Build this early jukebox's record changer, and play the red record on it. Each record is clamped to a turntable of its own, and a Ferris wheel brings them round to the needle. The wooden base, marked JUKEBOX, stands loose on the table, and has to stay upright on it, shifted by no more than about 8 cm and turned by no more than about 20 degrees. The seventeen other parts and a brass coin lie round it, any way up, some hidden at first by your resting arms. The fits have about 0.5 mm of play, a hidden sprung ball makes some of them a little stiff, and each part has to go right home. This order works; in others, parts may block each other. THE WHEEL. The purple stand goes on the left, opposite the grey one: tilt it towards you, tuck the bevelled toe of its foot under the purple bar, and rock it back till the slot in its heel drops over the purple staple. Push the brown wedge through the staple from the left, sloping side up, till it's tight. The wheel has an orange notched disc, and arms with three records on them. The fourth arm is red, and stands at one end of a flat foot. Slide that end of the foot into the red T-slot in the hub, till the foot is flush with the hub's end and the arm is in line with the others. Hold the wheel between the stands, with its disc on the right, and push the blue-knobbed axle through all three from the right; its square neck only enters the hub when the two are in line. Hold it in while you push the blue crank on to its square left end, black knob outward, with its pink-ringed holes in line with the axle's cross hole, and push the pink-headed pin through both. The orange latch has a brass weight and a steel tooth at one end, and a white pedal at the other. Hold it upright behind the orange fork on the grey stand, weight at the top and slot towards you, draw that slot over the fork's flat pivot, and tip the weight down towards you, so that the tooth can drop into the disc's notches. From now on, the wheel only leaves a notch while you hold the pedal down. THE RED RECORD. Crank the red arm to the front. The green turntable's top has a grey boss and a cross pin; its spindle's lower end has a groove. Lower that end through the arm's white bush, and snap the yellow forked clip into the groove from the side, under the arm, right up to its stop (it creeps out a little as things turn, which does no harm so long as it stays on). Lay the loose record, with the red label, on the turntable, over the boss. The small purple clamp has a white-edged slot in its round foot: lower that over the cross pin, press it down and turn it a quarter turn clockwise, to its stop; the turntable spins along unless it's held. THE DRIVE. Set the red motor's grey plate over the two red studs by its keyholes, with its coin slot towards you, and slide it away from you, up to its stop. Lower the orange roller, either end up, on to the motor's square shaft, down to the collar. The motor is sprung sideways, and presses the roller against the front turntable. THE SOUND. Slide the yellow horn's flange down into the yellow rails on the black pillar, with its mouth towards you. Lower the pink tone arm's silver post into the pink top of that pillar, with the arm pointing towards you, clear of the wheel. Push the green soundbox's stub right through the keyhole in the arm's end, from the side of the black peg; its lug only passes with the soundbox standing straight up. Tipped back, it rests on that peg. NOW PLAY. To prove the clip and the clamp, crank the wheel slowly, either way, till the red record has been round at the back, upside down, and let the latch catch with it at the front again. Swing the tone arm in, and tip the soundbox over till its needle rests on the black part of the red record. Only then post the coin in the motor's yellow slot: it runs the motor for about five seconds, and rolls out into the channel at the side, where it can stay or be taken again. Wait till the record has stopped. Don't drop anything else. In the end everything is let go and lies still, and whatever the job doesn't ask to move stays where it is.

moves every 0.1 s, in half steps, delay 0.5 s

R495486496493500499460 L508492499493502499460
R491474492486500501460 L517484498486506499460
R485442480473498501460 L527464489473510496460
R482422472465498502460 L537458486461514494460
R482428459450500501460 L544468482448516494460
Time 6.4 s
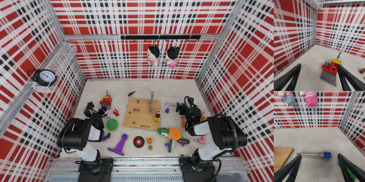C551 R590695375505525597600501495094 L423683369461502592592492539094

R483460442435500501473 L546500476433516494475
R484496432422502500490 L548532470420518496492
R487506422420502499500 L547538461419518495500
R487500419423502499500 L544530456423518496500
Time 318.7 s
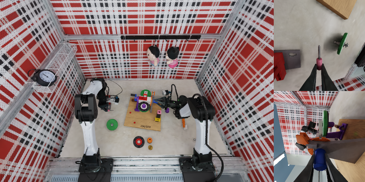C551 R535691376402497519498600507026 L443705367512595472517470406013

L558480514483440486490
L557482516480440483490
L555482515477442484490
L556482517476442482490
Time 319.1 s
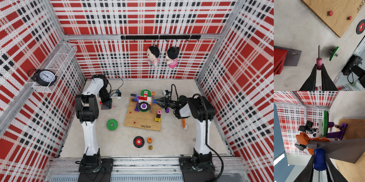C551 R535691376402497519498600507026 L451699370524594475545466417013

L557486516473444483490
L557492516470444483490
L555494515468444482490
L554494516466446482490
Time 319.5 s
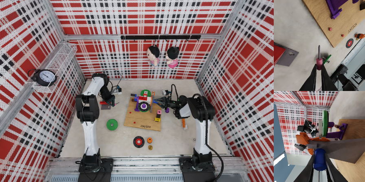C551 R535691376402497519498600507026 L456695372533592478562461432013

L541502513471460484490
L531510513480476486490
L522518505485488490490
L517522504488494493490
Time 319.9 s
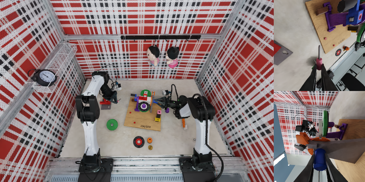C551 R535691376402497519498600507026 L463689374543588482576453454013

L515522504489496494490
L513524506492498494490
L512520505494500495490
L507512504
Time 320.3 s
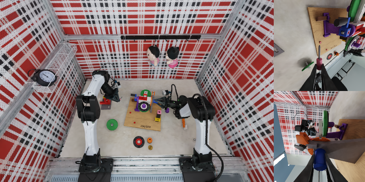C551 R535691376402497519498600507026 L467686375551585483580447473013

L505502504
L502498504
L499498504
hold
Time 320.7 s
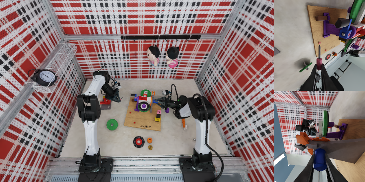C551 R535691376402497519498600507026 L468688375553583481580444477013

L509490508494486498490
L522480511485472493490
L533472514478462489490
L537472512472456487490
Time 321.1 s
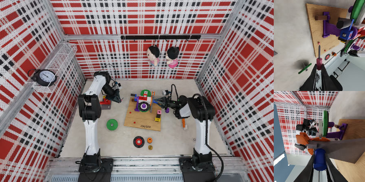C551 R535691376402497519498600507026 L469689375554582480579443478013

L538472511465454486490
L538470511463454485490
L537466512460454485490
L535466508459456484490
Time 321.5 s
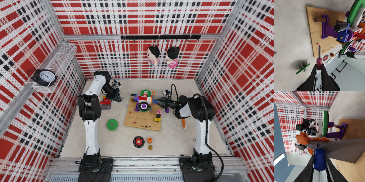C551 R535691376402497519498600507026 L470687377557580482579441485013

L536464506454456483490
L534466502452458483490
L534464502450460482490
L534462502450462482490
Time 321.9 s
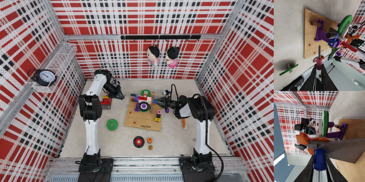C551 R535691376402497519498600507026 L476683379565574485576435509013

L533460501447462482490
L530460501447464482490
L530460501444466483490
L528460500444468483490
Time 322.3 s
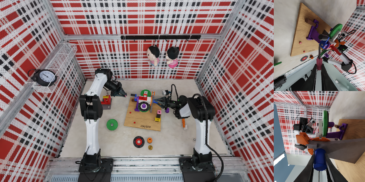C551 R535691376402497519498600507026 L481677381574566487566434536013

L528460500443470481490
L528458497440472482490
L527460499440474482490
L527462496440476482490
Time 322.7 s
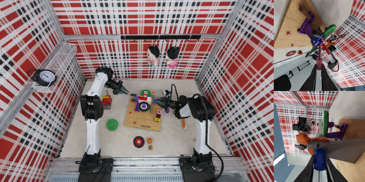C551 R535691376402497519498600507026 L486671383581557488552439560013

L529484493436480483490
L532504495435482485490
L533524498439486486490
L528538500445488488490
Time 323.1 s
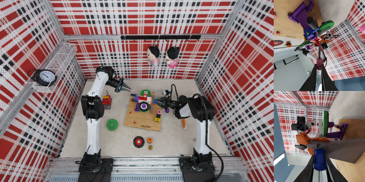C551 R535691376402497519498600507026 L490664384588546488537451579013

L524534502455490492490
L515524504469494493490
L510518503481496495490
L506518502485496496490
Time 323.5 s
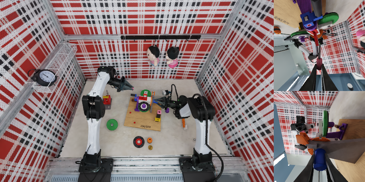C551 R535691376402497519498600507026 L495661383592536486525471592013

L504524501487496497490
L504524498488498498490
L504518498491498498490
L505514497493498496490
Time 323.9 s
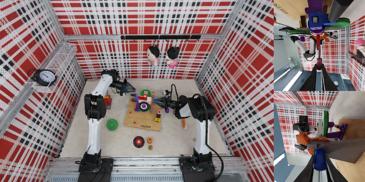C551 R535691376402497519498600507026 L498666383594530483521489597013

L504514495491498498490
L501504496494500498490
L501494496
L499492494
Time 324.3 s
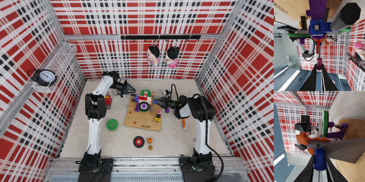C551 R535691376402497519498600507026 L499669384594528483519494598013

L499496494
L499496494
L499496494
L500498497
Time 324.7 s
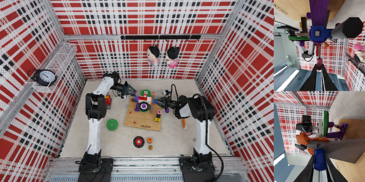C551 R535691376402497519498600507026 L499672384595527483519496598013

hold
hold
hold
hold
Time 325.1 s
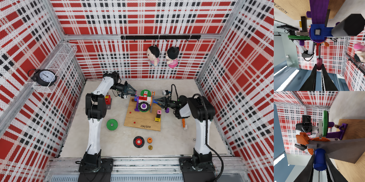C551 R535691376402497519498600507026 L499671384595527483519496598013

L499504502501498498490
L497506500500498497490
L496510502499496494490
L495504503501496493490
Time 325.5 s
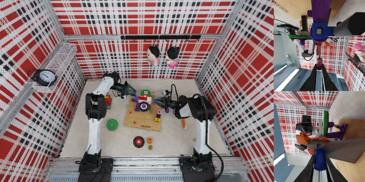C551 R535691376402497519498600507026 L499671383595526482519497598013

L495500506504496493490
L496492505506496492490
L496492505505496497490
L496492505507498498490
L496492505506498502490
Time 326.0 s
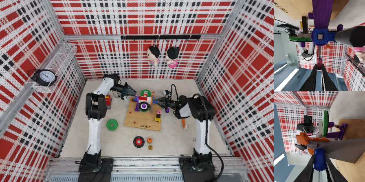C551 R535691376402497519498600507026 L499674383595524482519499598013

L496492505506498502490
L497492503507498501490
L497492503506498502490
L496492502
